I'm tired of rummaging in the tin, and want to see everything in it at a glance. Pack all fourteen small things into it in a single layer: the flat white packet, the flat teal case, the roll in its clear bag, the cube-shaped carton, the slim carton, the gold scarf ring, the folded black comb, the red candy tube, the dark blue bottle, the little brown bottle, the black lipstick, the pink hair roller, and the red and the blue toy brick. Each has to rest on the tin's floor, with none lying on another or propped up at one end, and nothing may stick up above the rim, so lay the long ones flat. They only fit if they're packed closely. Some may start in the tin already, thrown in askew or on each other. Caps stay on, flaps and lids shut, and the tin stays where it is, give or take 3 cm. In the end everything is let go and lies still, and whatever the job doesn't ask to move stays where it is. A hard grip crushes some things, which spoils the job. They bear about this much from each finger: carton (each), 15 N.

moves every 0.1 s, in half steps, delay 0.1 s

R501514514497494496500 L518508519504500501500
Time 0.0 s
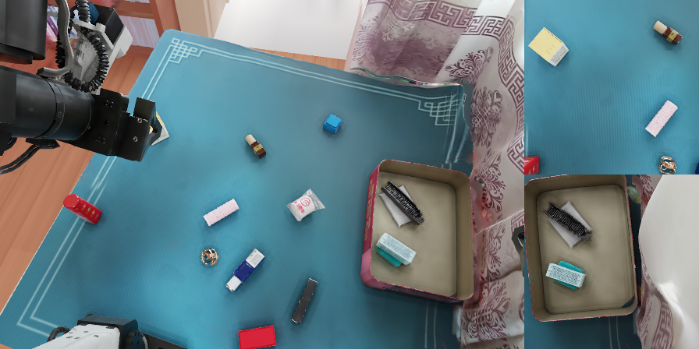C565 R584599268514588546596500471094 L454599309517587546595498469094

R499526529495486495500 L536516538511502502500
R495542540491480494493 L554530551510502500494
R495550548490474492493 L561536555510500500494
R497552549490472490500 L564536559512498498500
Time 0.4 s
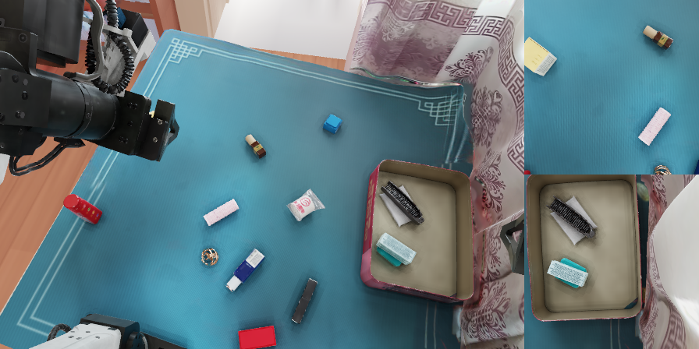C565 R582604272510590543597500477090 L461602312519587546594498465090

R501536538494478489500 L546524548512496498500
R501536538494478491500 L546522548510496498500
R497540539492476491500 L552526547510496498500
R494550542488472492500 L564538549508500499500
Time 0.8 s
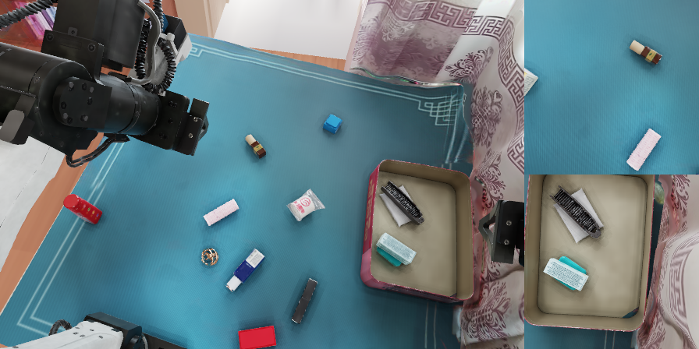C565 R581611277508592539599497488088 L470608317520585548593498463088

R495544536491476494500 L550534539
R495544536491476494490 L549532542506498499493
R493544536491474494490 L555530544508498499493
R489552541489470494495 L566540547506500499500
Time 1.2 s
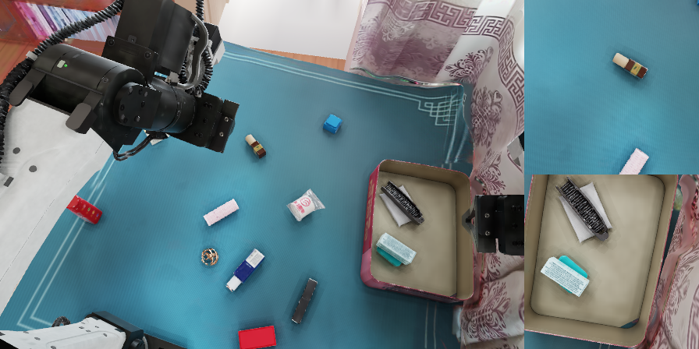C565 R580619283504594534600495501078 L480615322522585547592498460082

R492546532491476494500 L552536539
R494548532491474496500 L550536539506498499500
R492548534491472496500 L555534541506498499500
R491556540489470496500 L565542543506500499500
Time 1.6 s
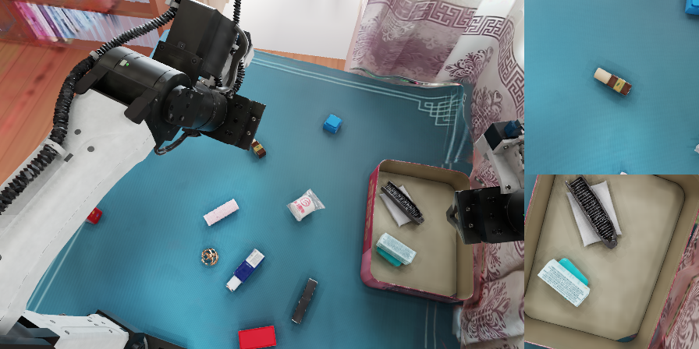C565 R579625287501595530599495512078 L488621326523586546591498458082

R490546532491474498500 L552536537
R490542532491474498490 L552530539507500497492
R488542533491472498490 L557528542507500497492
R485550539490468500495 L568538546508500499500
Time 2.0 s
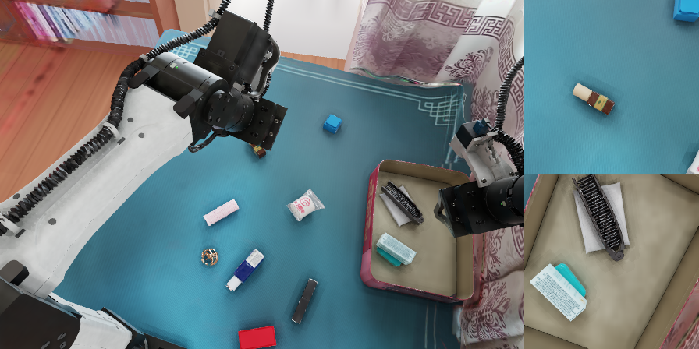C565 R577633292499597524597496524071 L497628330524586545590498456076

R488536535494472499500 L556530538506500499500
R491530538498472498500 L559520542509500496500
R490528543498470500500 L562510549511500496500
R487538549496466501500 L576516555511502496500
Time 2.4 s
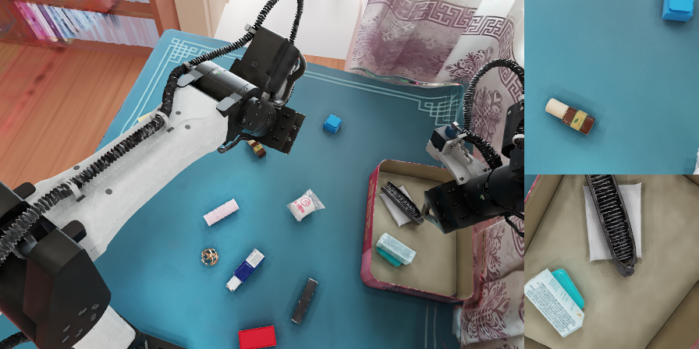C565 R576642296496598517593498536069 L505637333524587542589498454074

R487532539496472503500 L559516544509500496500
R484532534497474505500 L557522540507500497500
R484526534497474505500 L559522542510500498500
R481530540497472507500 L572528549510502498500
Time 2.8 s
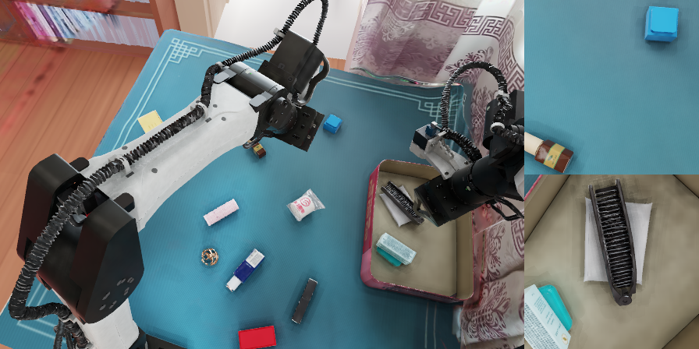C565 R576649300494599512589499546069 L514643337525587542587498451074

R480526532497476507500 L560522539508502499500
R480522522497480507489 L554520537508500499500
R483512519497482507489 L546514536507498497500
R486508521499484506494 L548512538507498497500
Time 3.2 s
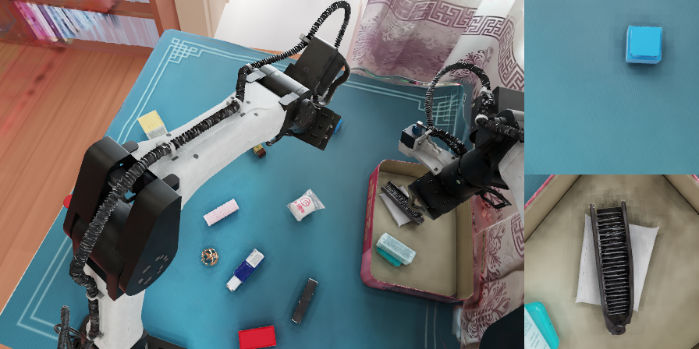C565 R575654304493599509584501554061 L522649341526587541586499449074

R485510517499486506500 L545516532506500499500
R482510512497488507500 L537514525506500499500
R481506510497490507500 L531510523506500499488
R483502509497492507500 L526506519506498499488
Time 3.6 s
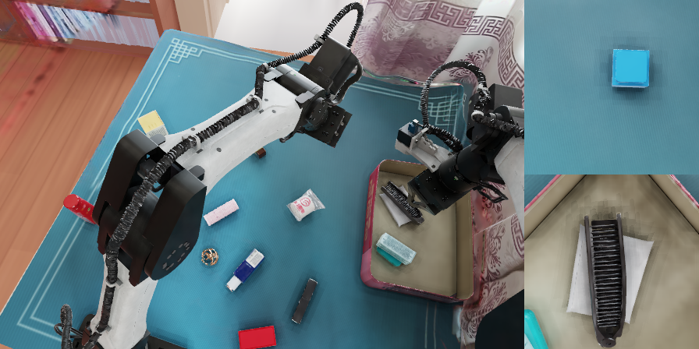C565 R575655307492599509581501558058 L528652344527587541585498448071

R485500505499494506500 L526504521506498499494
R484500503499494506500 L525506522506498499500
R484500501497494507500 L524508520506498499500
R484500501497494507500 L522508518
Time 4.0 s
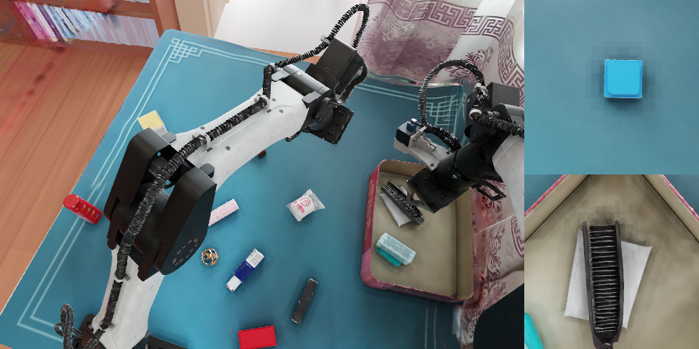C565 R575656307492599509581501559058 L530654346527587542585498447063

R486500501497496507500 L519506517
R489502496497498505500 L517500517506498499500
R494502491 L513496516506498499500
R496500491 L511496514506498499500
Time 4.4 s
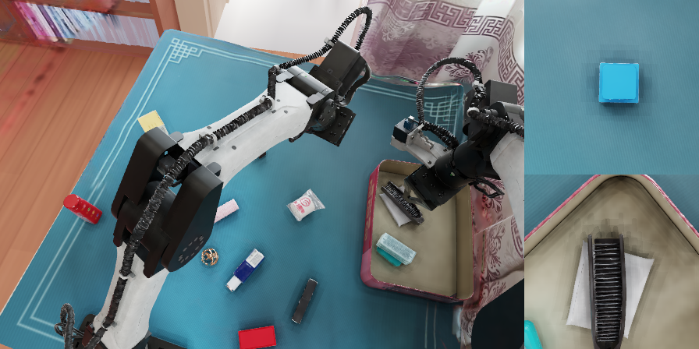C565 R574655309490599510580502561058 L532655346527587541585499447063

R499502492 L511498514
R499502494 L510500512
L508500511
L505500507
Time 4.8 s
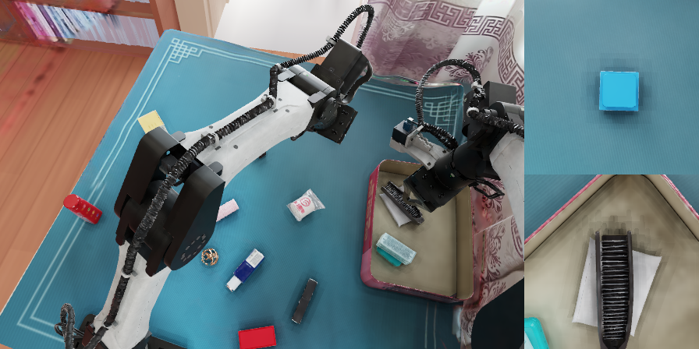C565 R573656308489599508579503561058 L533655347527586543585499447063

L503498506
L503498504
hold
hold
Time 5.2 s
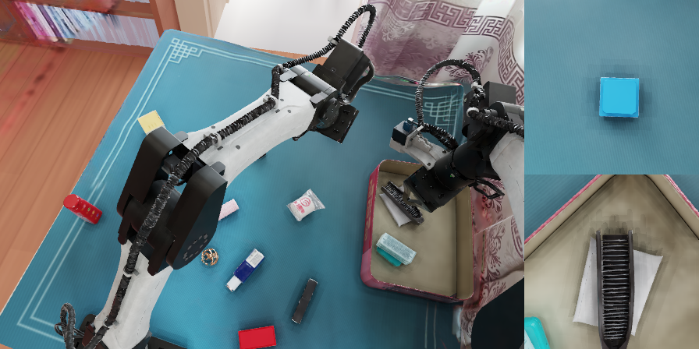C565 R573656308489599508579504561058 L533655348527586544585500448063

hold
R502498502504500497500 L502498498500502500500
R505496503507500493500 L504498497500504498500
R504496499507500493500 L506496497502506498500
R503496495508498490500 L506496497502508500500
R506492497508500490500 L503496495500506500500
R509482504510500490500 L503498493500506500500
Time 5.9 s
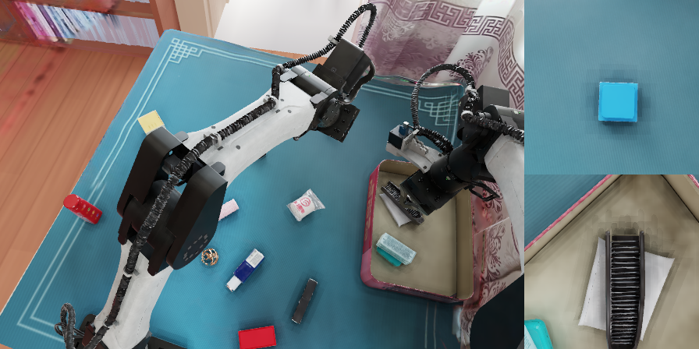C565 R572658306489599506579505561058 L534654349528585545585499448063

R512474510515500491500 L501498494500506500500
R514472510515502491500 L501498494500506500500
R514474510513502491500 L501500494498506500500
R514474508513502491500 L501500494498506500500
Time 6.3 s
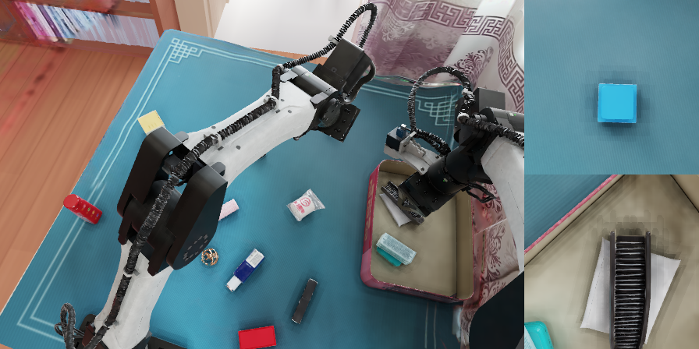C565 R572658306489599506579505562058 L534654349528585545585500448063

R512486510513502491500 L507510503
R510506512511502494500 L510520512
R509528513507500497500 L519534523
R508544511 L522546532
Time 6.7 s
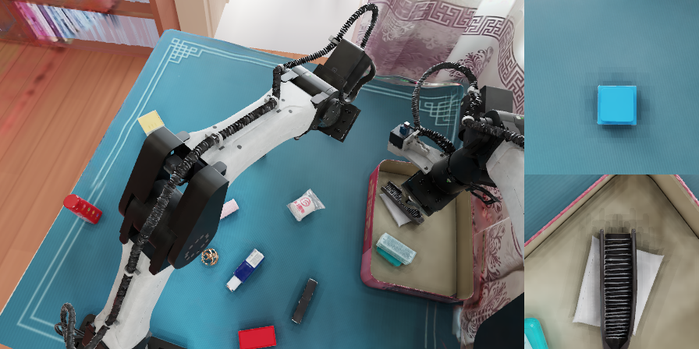C565 R572656307492599512579499562058 L534655349528585545584501446063

R505550507 L523552536
R505552507 L523550536
R505550503498500498500 L525538534
R504546499 L522530532
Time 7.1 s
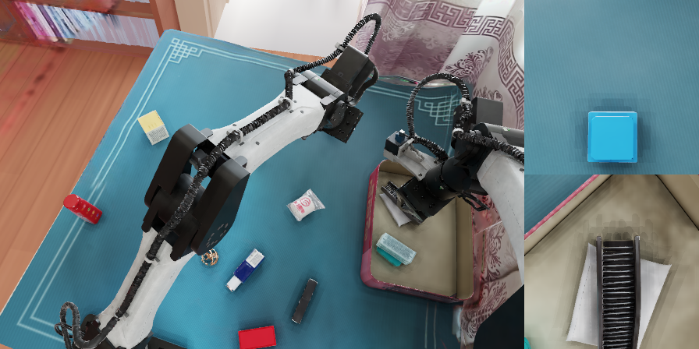C565 R572662307493599513579498562058 L538663354527586544584501446063

R504540499496500499500 L515518524
R504536497494500501500 L507510515
R502528502 L501506508
R502528500 L499504506
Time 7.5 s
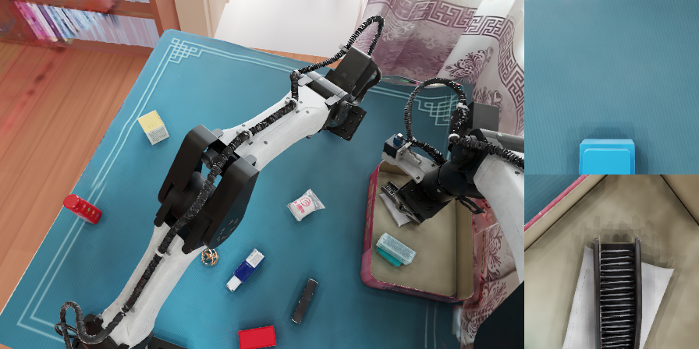C565 R573664307493599514579497561058 L541666356528585545584501445063

R502528500494500501500 L499508506
R502528500494500501500 L499508504
R502526498494500501500 L497508505
R502530502 L497516507500500498500
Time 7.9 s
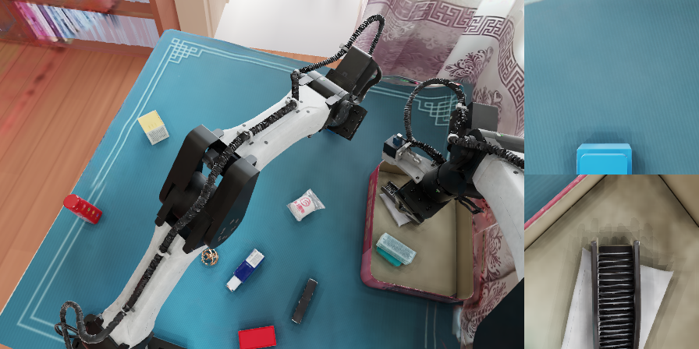C565 R573665307493599513579498562058 L541666357529585544583500445063

R503526506500500500500 L498522509
R503520506 L500524508
R502516502 L500528502
R502516498 L498530498
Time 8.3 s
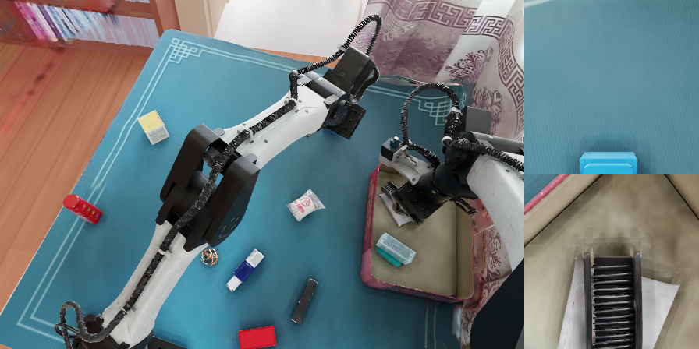C565 R573669308493599513579498562058 L541667358530584545584499445063

R499518494 L495530495
R499518492496500501500 L493534493
R499518492 L492536491497500505500
R499514494 L495526495
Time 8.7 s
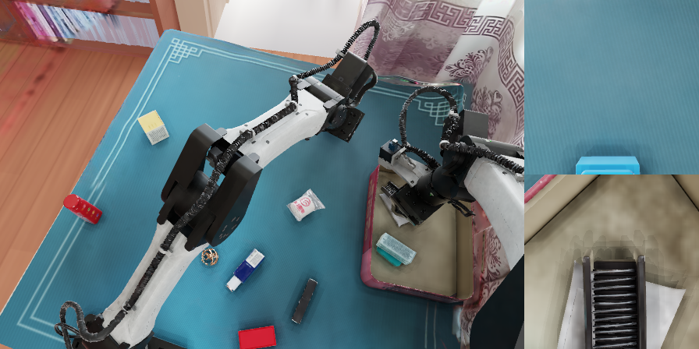C565 R573670307493599513579498562058 L541670358530584545584499445063

R499510496 L495518497
R501506496 L495516497
R501506496 L495512497
R501506496 L497512496
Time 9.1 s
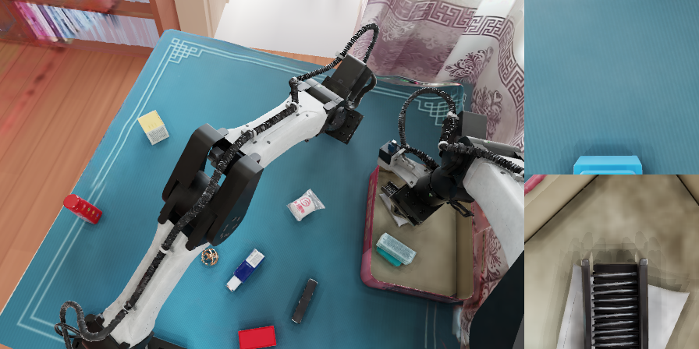C565 R573671307493599512579498562058 L541671358530585544583500445063

R499506496 L495512497
R499504496 L495512497
R499504496 L495512495
R499502496 L497506496
R499502496
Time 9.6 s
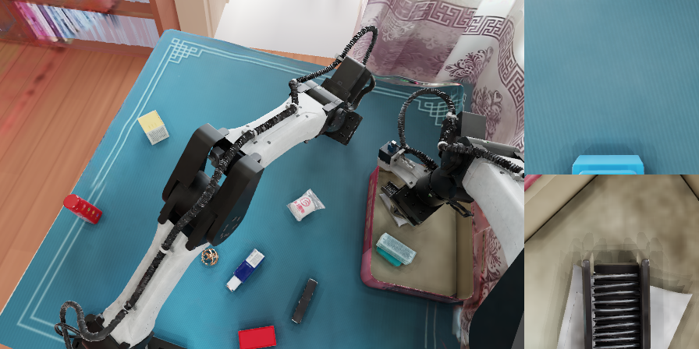C565 R573672307493599512579498562058 L541673357529585544583500445063

hold
hold
hold
R500500500500500500461 L500500500500500500461
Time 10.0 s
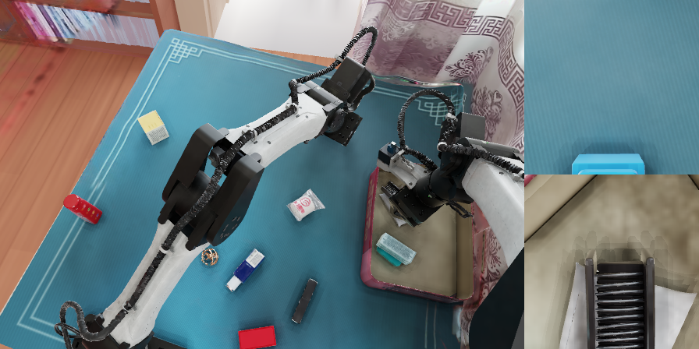C565 R573672307493599511579499562058 L541673357529585544583500445063

R500500500500500500461 L500500500500500500461
R500500500500500500481 L500500498500500500481
R500500500500500500494 L500500498500500500493
R500498500500500500494 L500500500500500500493
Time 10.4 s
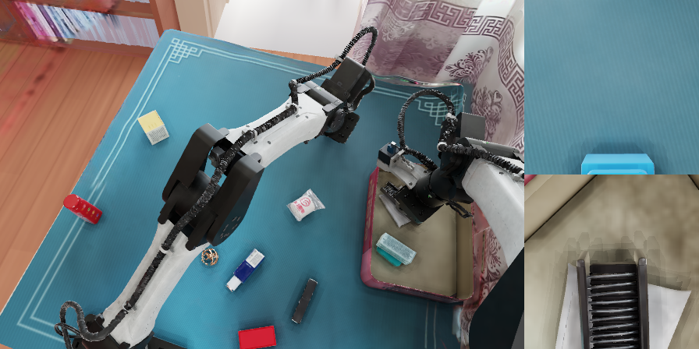C565 R573672307493599511579499562026 L541673357529585544583500445030

R500498500500500500494 L500500498498500500493
R500500500500500500504
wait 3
R502478500 L498478498
R502456498 L498456498
R508424500499506496500 L499422494502498500490
R512390500499510494500 L505388495506498497490
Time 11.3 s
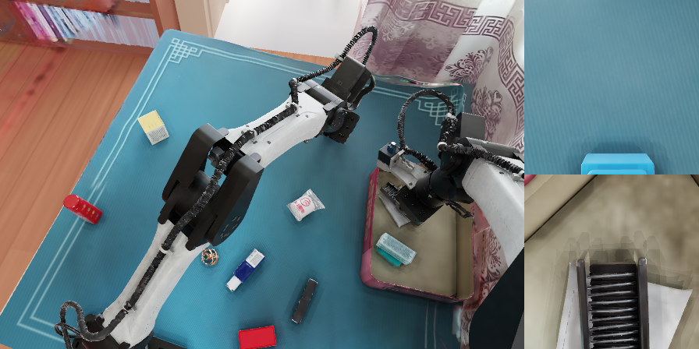C565 R573671307493599511579499562026 L541672357528586543583500445030

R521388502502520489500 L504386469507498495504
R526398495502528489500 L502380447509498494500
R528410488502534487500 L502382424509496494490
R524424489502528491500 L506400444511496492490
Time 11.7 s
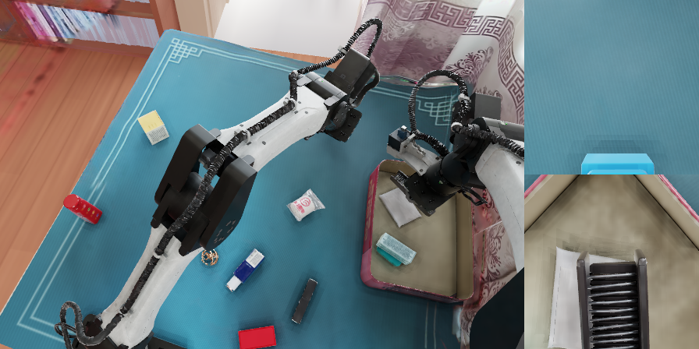C565 R575662309497599511582496556023 L540665352528587541583500444030

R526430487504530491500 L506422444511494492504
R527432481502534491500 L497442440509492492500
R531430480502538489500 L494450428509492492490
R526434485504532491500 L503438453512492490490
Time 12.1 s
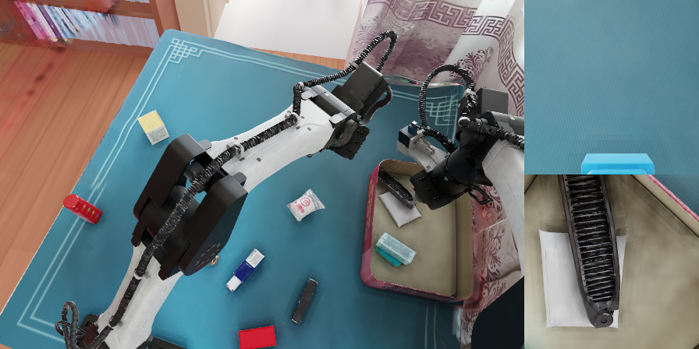C565 R578659307502600508589495546020 L539661339527588539582501443030

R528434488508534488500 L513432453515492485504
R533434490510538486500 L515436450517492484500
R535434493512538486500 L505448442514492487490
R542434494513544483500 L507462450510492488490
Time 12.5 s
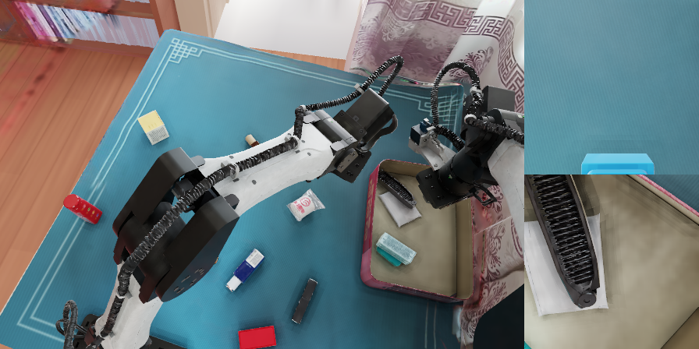C565 R581657305508599506594490532020 L539662325526588539582501442030

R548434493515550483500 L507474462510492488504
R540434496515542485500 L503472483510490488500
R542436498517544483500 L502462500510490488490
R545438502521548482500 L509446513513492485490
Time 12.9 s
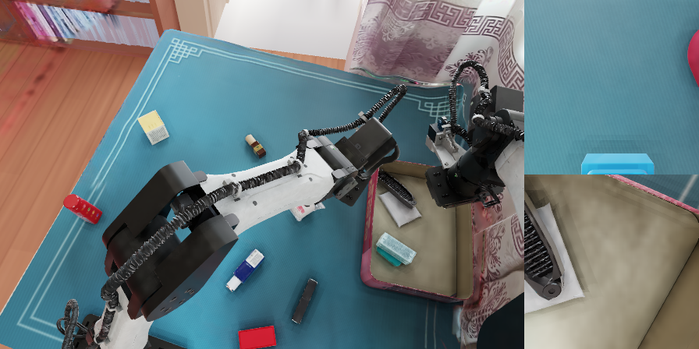C565 R586656304514599505598485516020 L539665319525589537582501442030

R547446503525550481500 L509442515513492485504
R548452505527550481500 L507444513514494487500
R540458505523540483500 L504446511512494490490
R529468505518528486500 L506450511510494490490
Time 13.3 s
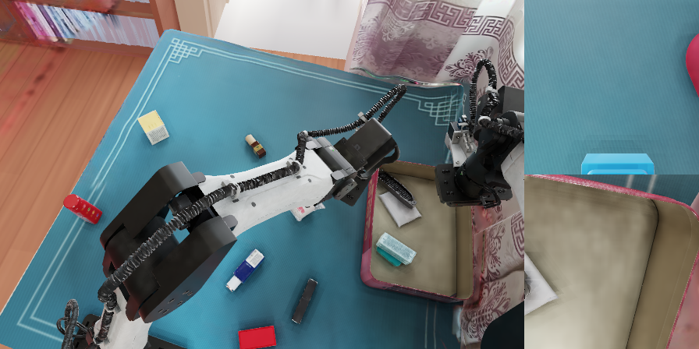C565 R590654303522597506598479496020 L539663319527588539583500444030

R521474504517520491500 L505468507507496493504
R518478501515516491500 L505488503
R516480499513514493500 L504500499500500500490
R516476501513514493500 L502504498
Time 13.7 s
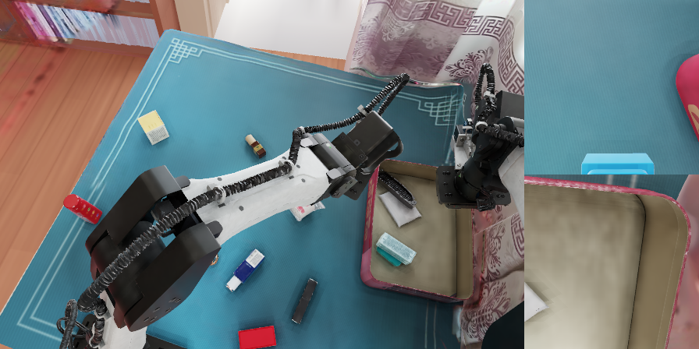C565 R591657303524597505597477489020 L540658321529585543584499446030

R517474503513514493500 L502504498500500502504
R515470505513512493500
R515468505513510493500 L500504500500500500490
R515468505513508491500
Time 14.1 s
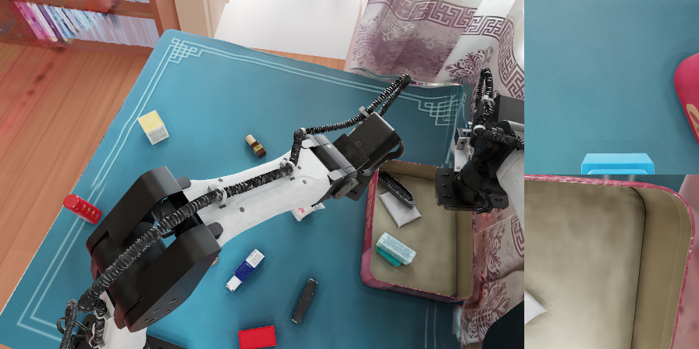C565 R591658302524597504596477486020 L540658320529585544584499446030

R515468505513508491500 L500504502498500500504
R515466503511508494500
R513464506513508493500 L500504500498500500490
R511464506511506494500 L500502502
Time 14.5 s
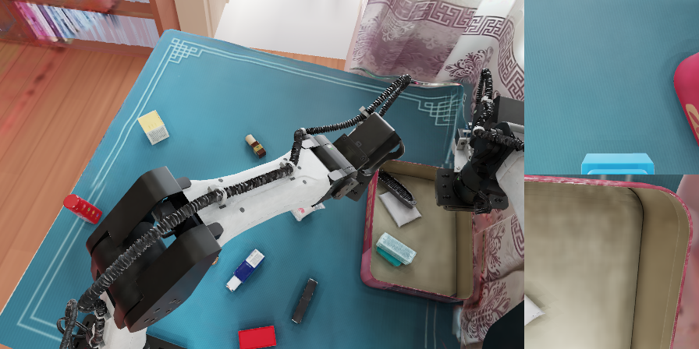C565 R592658302525597505596476485020 L540658320529585544584499445030

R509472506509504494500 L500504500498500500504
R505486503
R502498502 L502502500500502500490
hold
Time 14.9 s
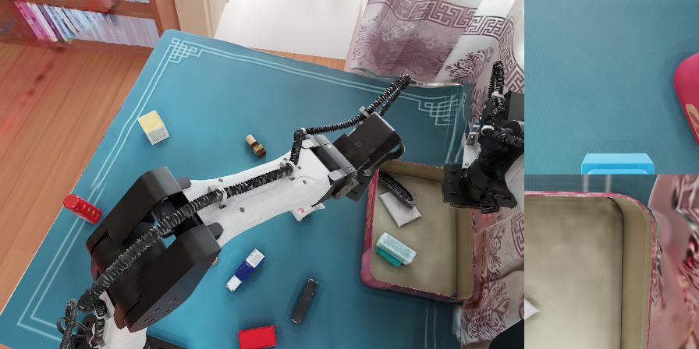C565 R593654303527596509595475482020 L540658320529585544584499446030

L500504500500502500504
L505516503
L507528507504502497490
L507546507
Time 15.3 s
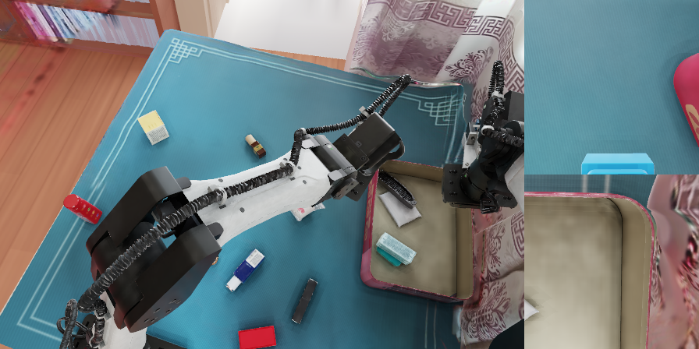C565 R593654303528596509595474482020 L540658321530585544584499446030

L503564504500500500504
L498566498
L495562497497502505490
L493554497
